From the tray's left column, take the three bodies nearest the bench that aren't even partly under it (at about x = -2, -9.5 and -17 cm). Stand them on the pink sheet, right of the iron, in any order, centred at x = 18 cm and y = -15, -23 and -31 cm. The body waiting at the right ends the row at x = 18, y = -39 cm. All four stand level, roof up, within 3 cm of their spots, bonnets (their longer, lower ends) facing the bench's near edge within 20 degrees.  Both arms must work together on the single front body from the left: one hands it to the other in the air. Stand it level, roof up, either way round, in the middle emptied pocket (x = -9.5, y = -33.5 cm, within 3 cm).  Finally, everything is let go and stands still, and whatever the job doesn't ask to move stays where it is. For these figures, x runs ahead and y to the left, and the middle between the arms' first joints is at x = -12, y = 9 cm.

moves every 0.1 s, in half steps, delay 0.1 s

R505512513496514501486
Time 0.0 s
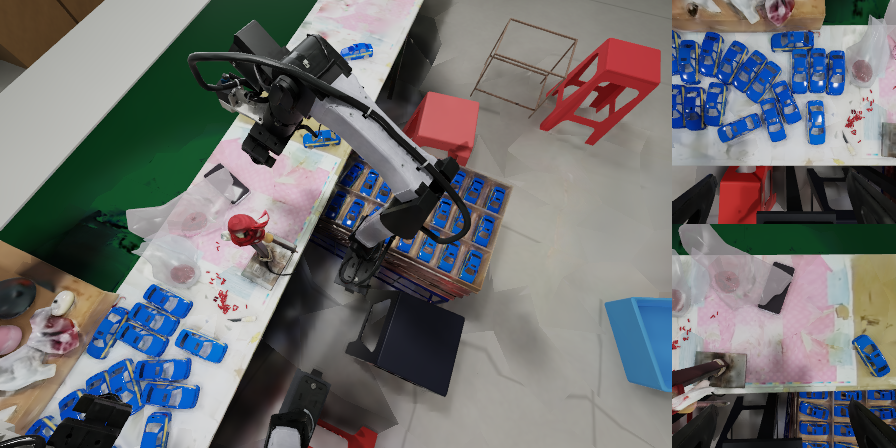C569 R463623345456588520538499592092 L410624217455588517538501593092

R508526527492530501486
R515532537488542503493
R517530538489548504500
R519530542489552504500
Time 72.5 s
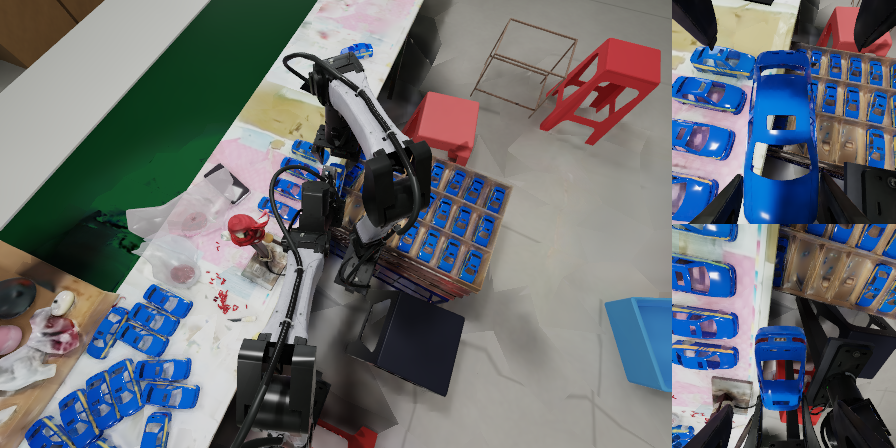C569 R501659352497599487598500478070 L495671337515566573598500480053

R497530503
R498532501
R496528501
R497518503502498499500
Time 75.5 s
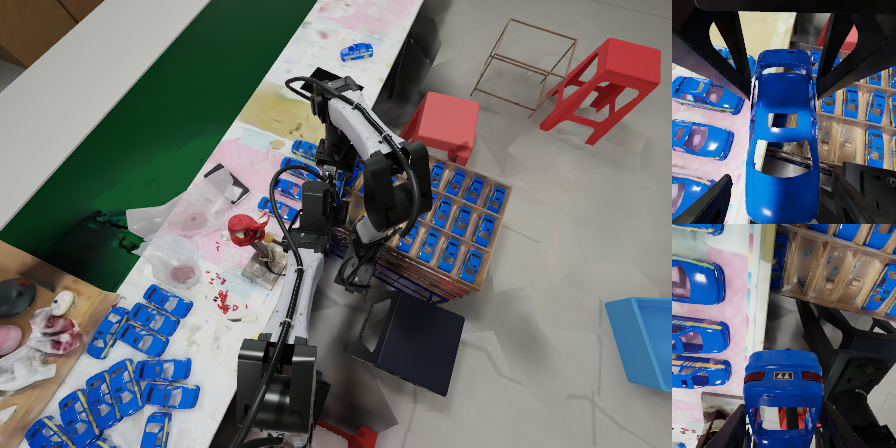C569 R500668351497599489598500479050 L495671337515566573598500480069

hold
L496498478
L489494457
L485492429
L481476415
L484468420
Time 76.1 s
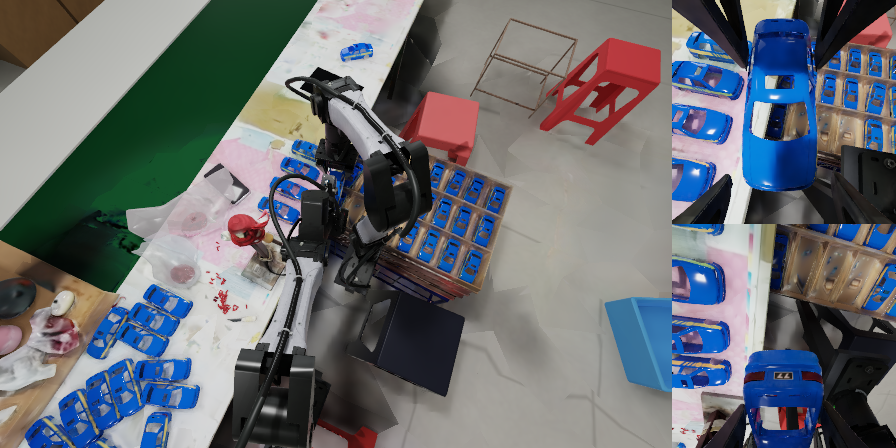C569 R500668351497599489598500479050 L495673328515568572598500480069

R514504509498502501490 L483472419500500500500
R530508516498504501490 L479480414496498501500
R538512519496504501490 L476488413494496502500
R551518525494502502490 L476488413493496503500
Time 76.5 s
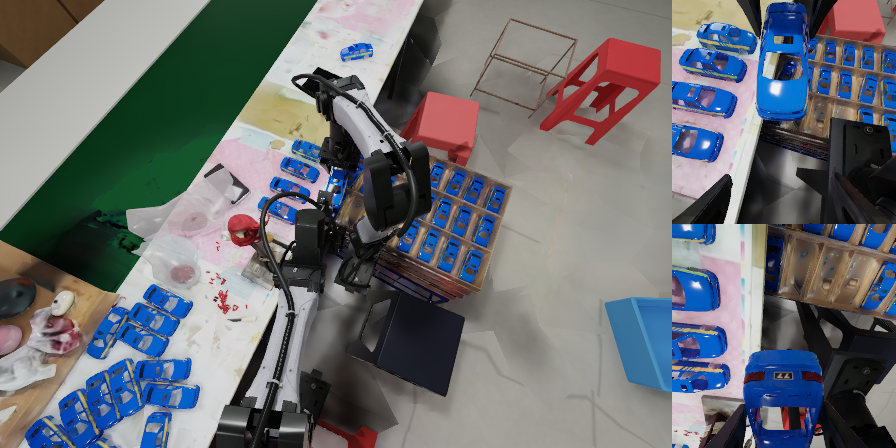C569 R504669353497599488597500474050 L493668316515568572598500480069

R562524531493502503490 L475490411490494502500
R567526534493500503490 L474490412488494503500
R564534533493498503490 L474490413490492502500
R563542533495498504490 L476492413490492502500
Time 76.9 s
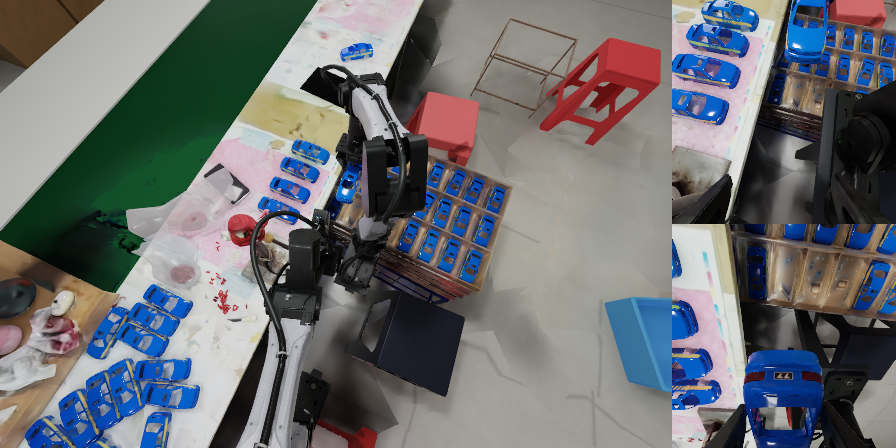C569 R515673358494599485594500467050 L491665302513573568598500482069

R564546531495498504490 L476496413488492503500
R555558519494498502490 L477496414488492503500
R547570509494498502490 L475496415490490502500
R540578499492498501490 L475498415490490502500
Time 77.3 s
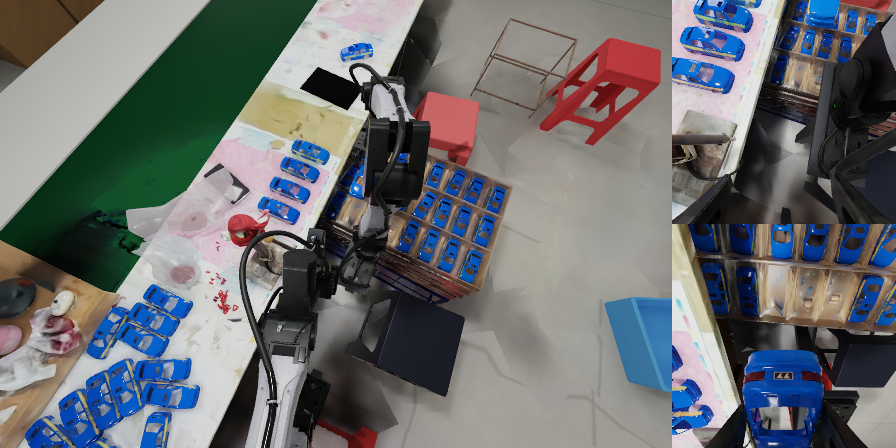C569 R525681365492599486593502463050 L488663288510577563599500484069

R535584490492498501490 L478500427490490502500
R526588485492498501490 L482504438492492501500
R521590481492498501490 L482508445492492501500
R518590480492500501490 L486512458492494501500
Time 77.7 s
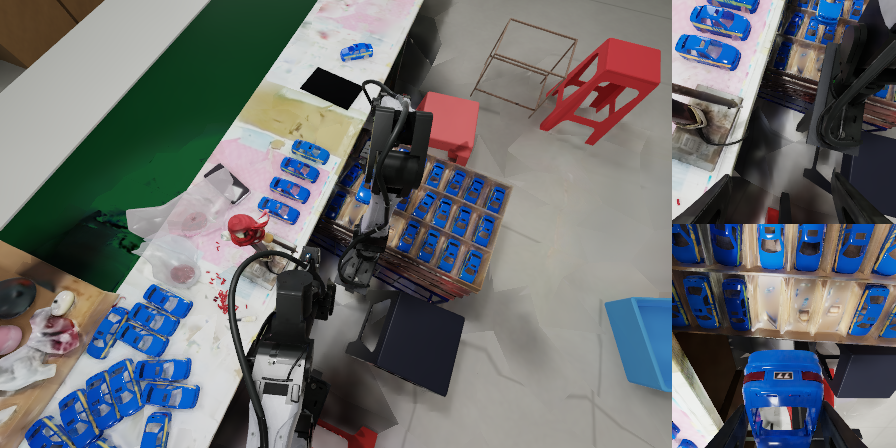C569 R530695365491599486592503461050 L486660278507579560599501487069

R519590477492500501490 L489512477494496500500
R518590476491500499490 L490516487496496500500
R518590474491500499490 L491516488
R516590474491500499490 L493516488
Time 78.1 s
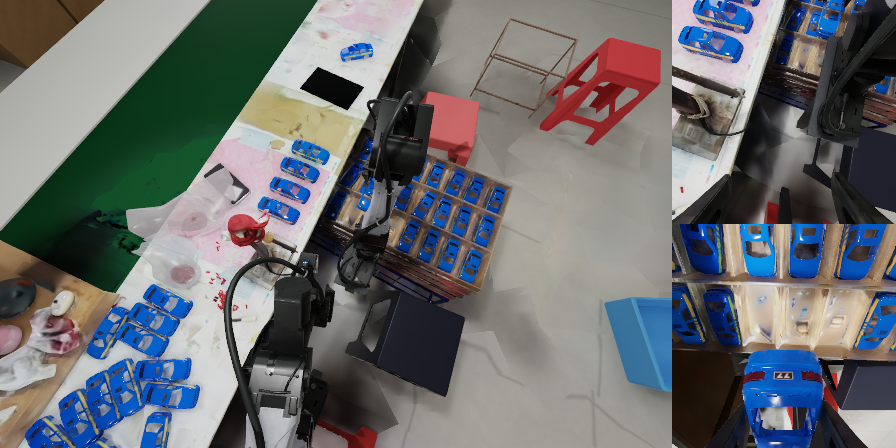C569 R533710365491599486591503459050 L486660277507580560599501487069

R518588474492502501490 L493516488
R516588474492502501490 L494512490
R515580473492500501490 L495506493
R511570472492500501490 L499502496
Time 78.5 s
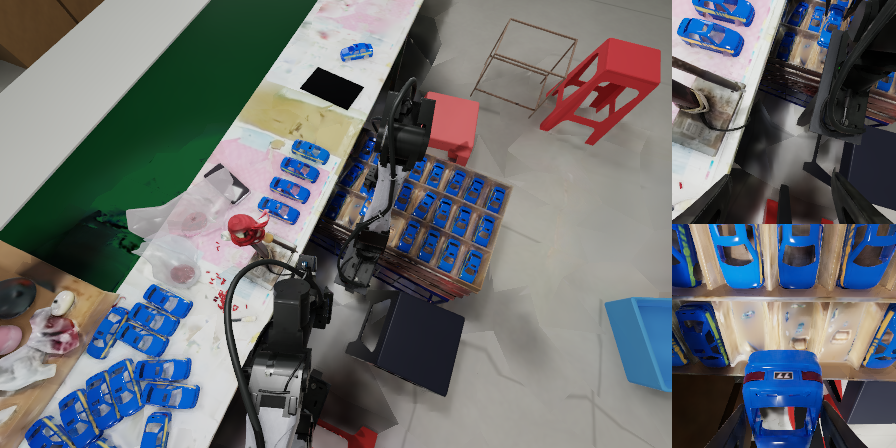C569 R536724364490599486590503457050 L485662275506580559599501489069

R509558475494500500490
R506540478494498500490
R504534477494498500490
R503532481494498500490
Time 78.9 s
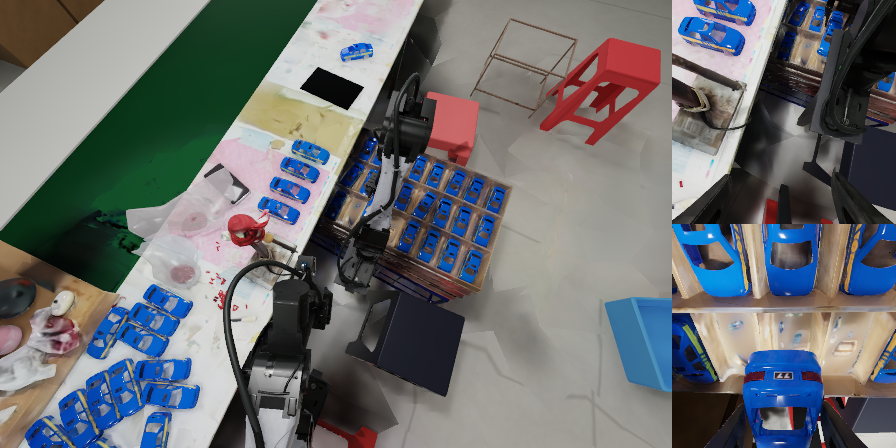C569 R537731363490598486590503456050 L485662275506581559599501489069

R505532479494498500490
R503528480494498500490
R504524483
R504524483
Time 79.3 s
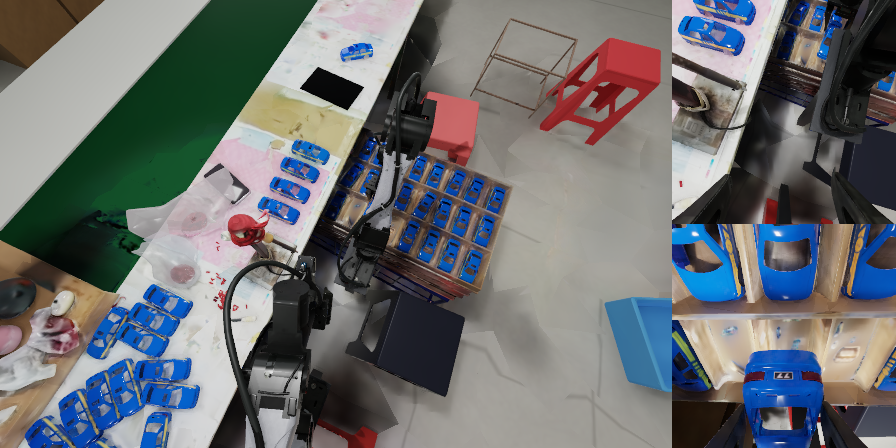C569 R538735362490598485589503455050 L485662275506581559599501489069

R504526483
R504524483
R503518486
R501512487
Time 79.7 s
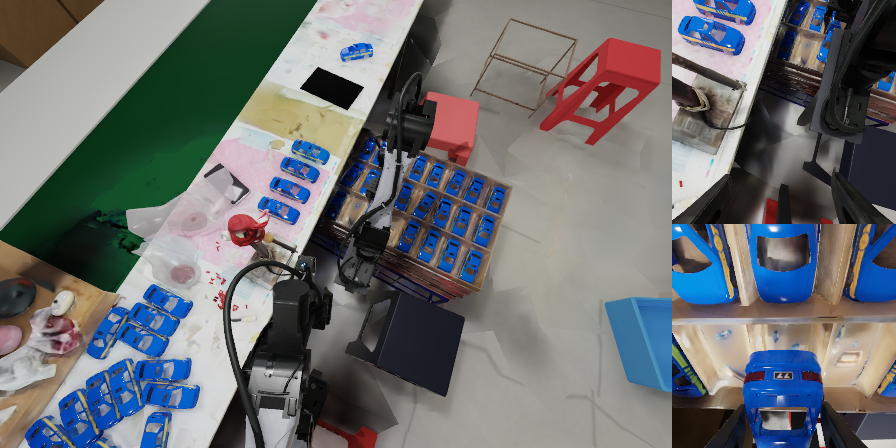C569 R538738361489598484589502455050 L485662275506581559599501489069

R502508488
R502508488
R502508488
R502508488
R500506489
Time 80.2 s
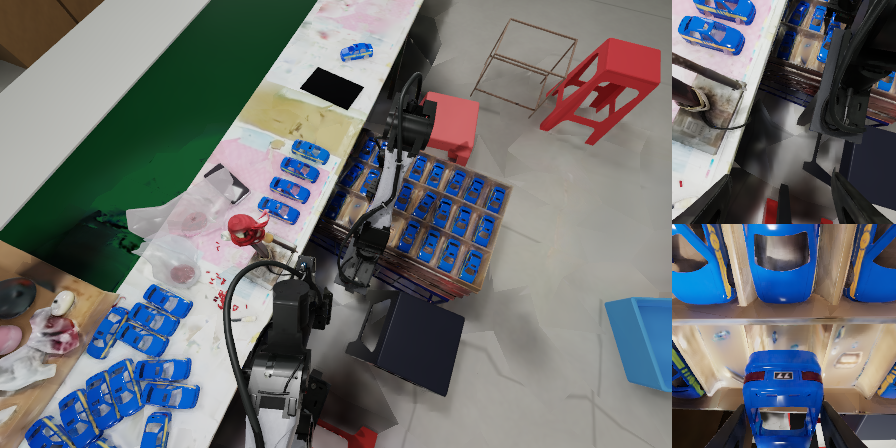C569 R539738361490598484589502455050 L485662275506581559599501489069

R500504494
R500502494
R498502494
R499500496
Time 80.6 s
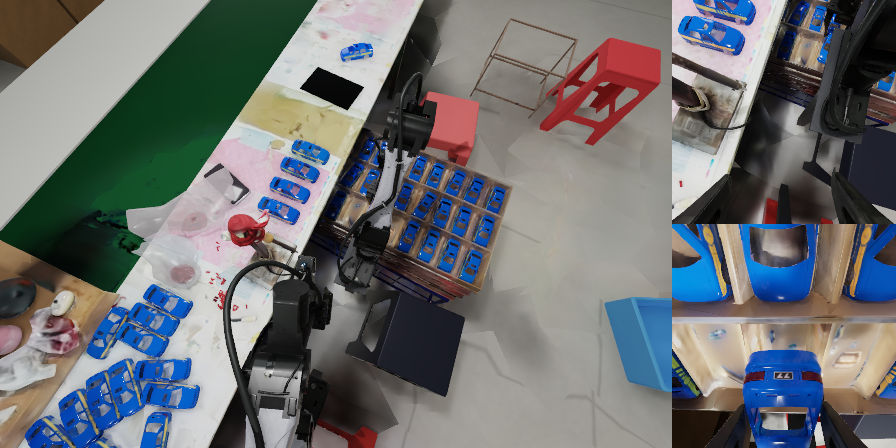C569 R539739360490598483590502456050 L485662275506581559599501489069

hold
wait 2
R500516500
R500534500
R501546497
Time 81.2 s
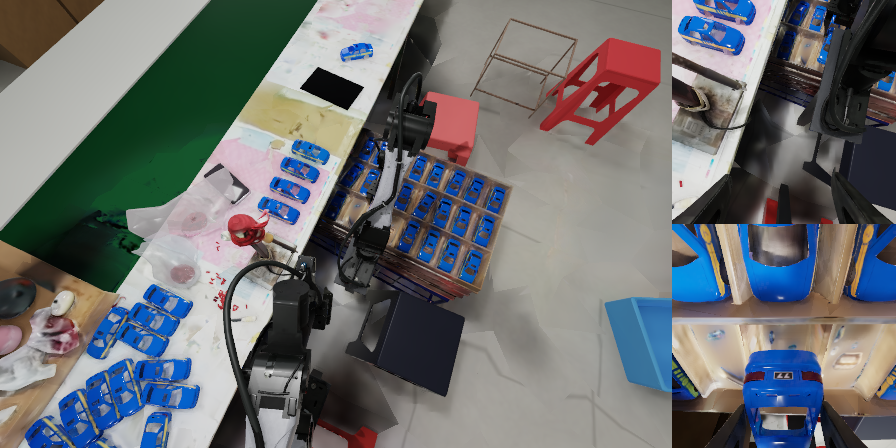C569 R539741360490598483590502456050 L485662275506581559599501489069

R502544499
R503528507
R506524515
R508522520
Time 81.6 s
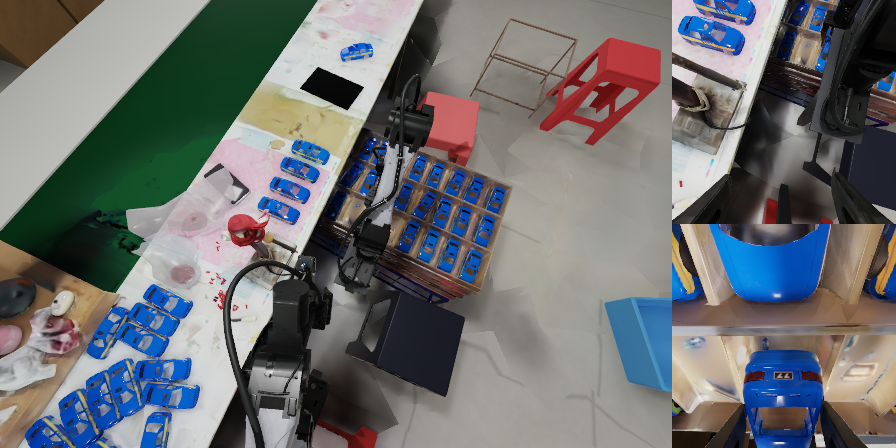C569 R538748357489598481590501456050 L485662275506581559599501489069

R507522519
R507518519
R506512521
R506512521
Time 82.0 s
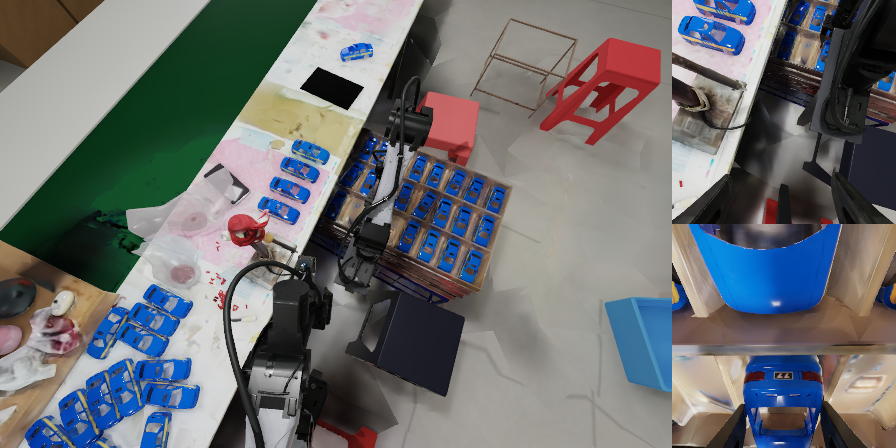C569 R538751357489598481590501456050 L485662275506581559599501489069

R506514521
R506516521
R505514519
R506508521
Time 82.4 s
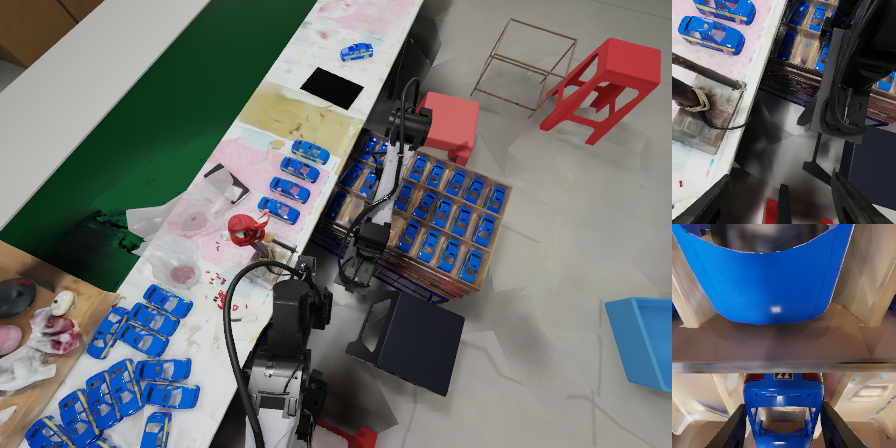C569 R538754357489598481590501456050 L485662275506581559599501489069

R506504521
R506502521
R506502521
R506500521
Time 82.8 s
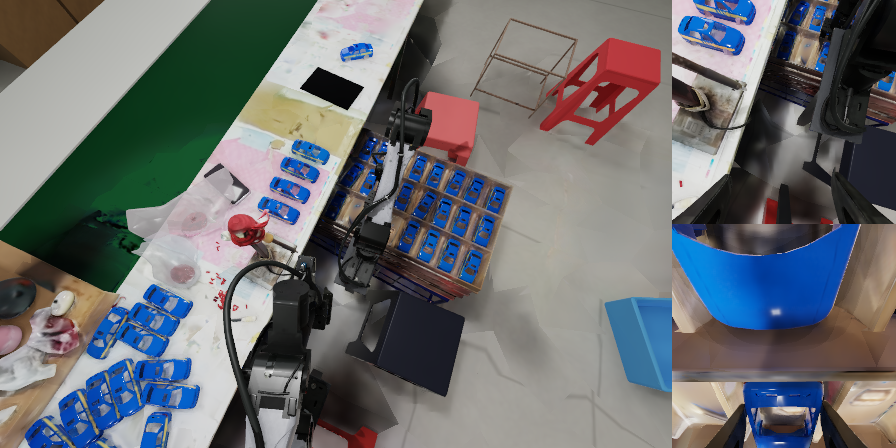C569 R538754358489598481590501456050 L485662275506581559599501489069

R505500517
R503500514
hold
hold
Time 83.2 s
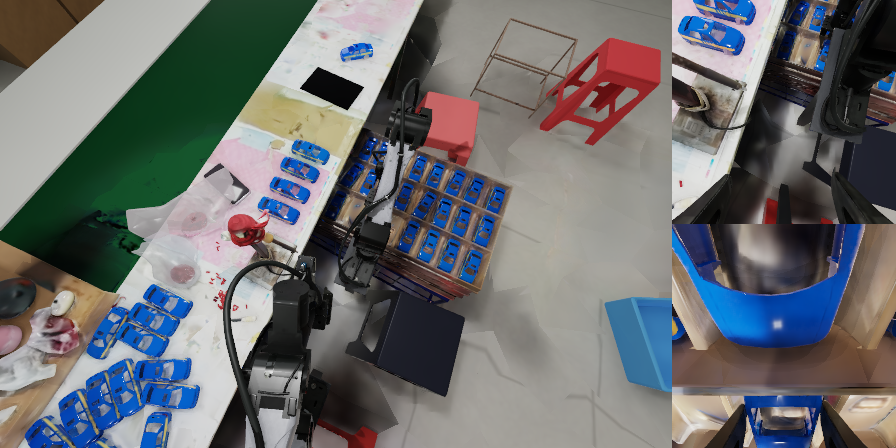C569 R539754360490598483590502456050 L485662275506581559599501489069

hold
R499500498500502500515
R499500498500502500515
R499500498500502500510
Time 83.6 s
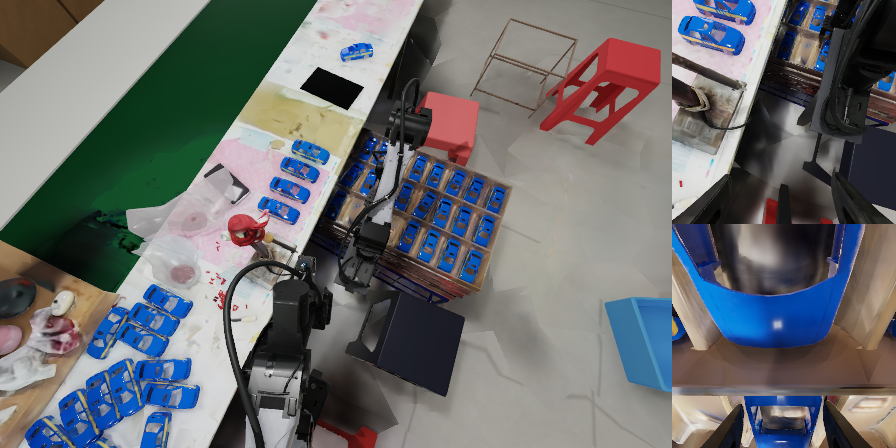C569 R539754360490598483590502456064 L485662275506581559599501489069

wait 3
R499472498
R499446498
R501410502
R502386510
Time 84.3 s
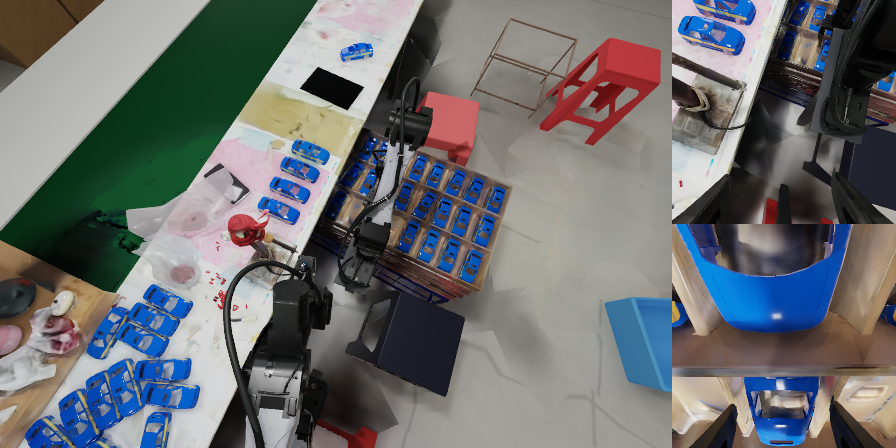C569 R538748359489598481590501456064 L485662275506581559599501489069

R503392514506500498500
R502406510
R501444502
R500470500
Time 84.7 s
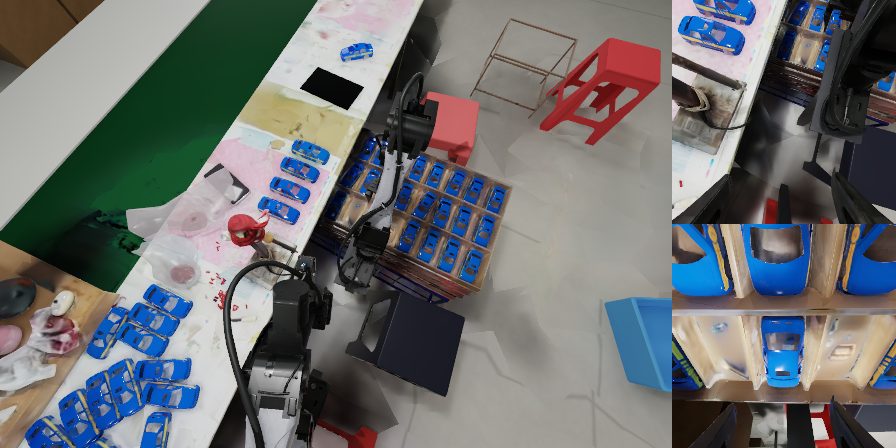C569 R539734361490598483590501456064 L485662275506581559599501489069

R498486494
R498488494
R498488494
R498488494
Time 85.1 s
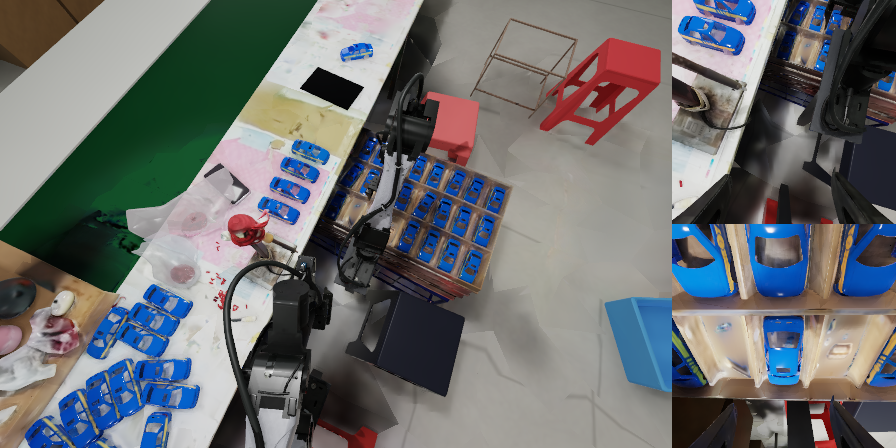C569 R539733361490598483590501456064 L485662275506581559599501489069

R499488496
R499492498
R499496498
hold
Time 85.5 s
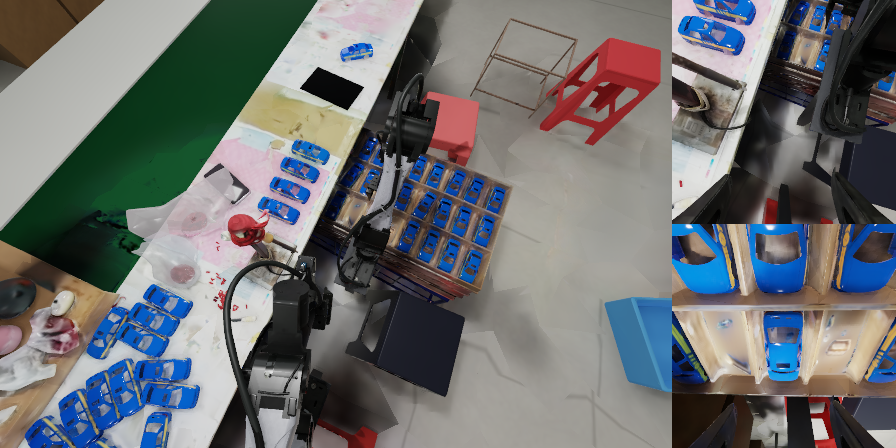C569 R539732361490598483590501456064 L485662275506581559599501489069

hold
hold
hold
hold
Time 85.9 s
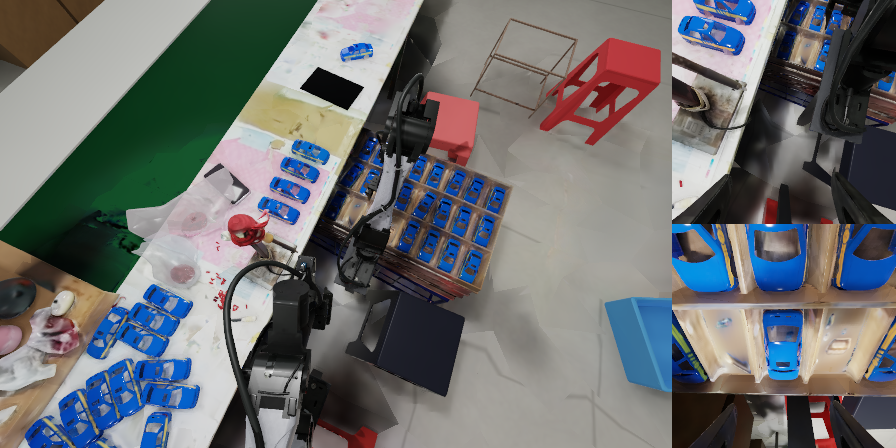C569 R539732360490598483590501456064 L485662275506581559599501489069

hold
hold
hold
hold
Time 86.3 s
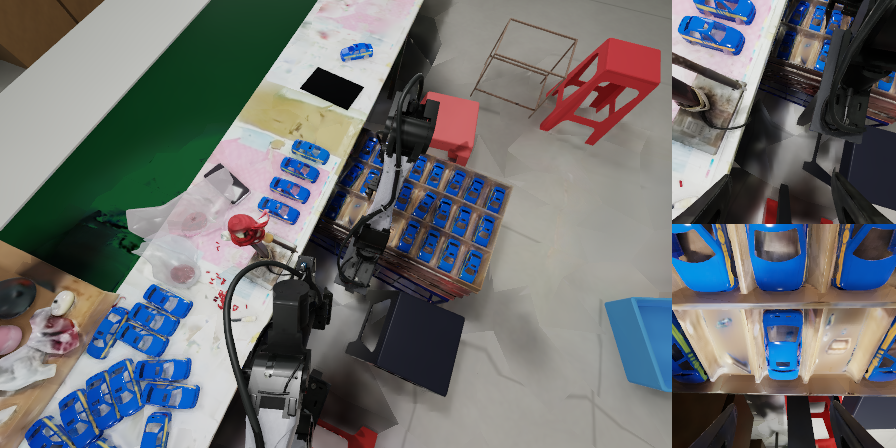C569 R539732360490598483590501456064 L485662275506581559599501489069

hold
hold
hold
hold
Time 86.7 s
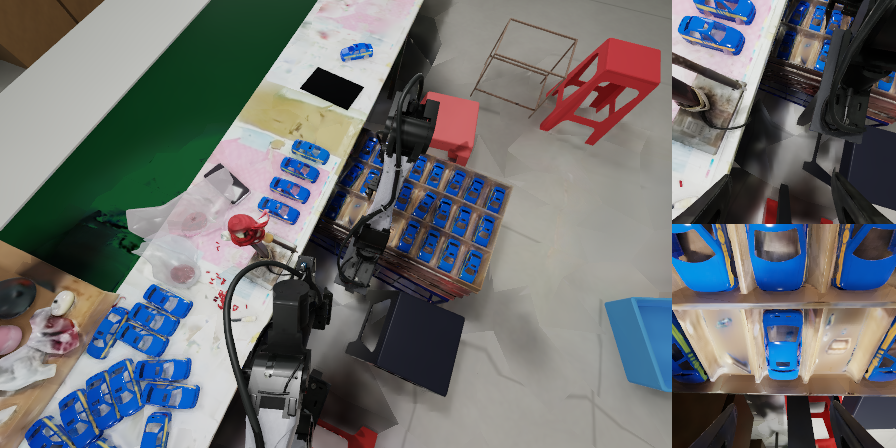C569 R539732360490598483590501456064 L485662275506581559599501489069

hold
hold
hold
hold
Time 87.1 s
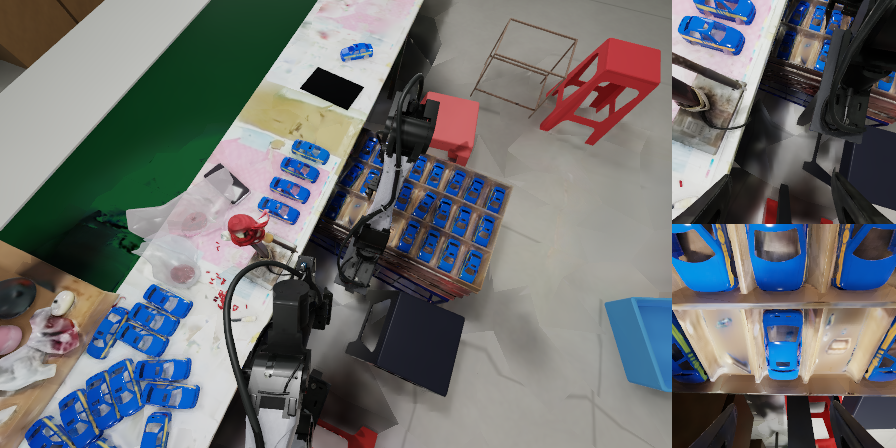C569 R539732360490598483590501456064 L485662275506581559599501489069

done
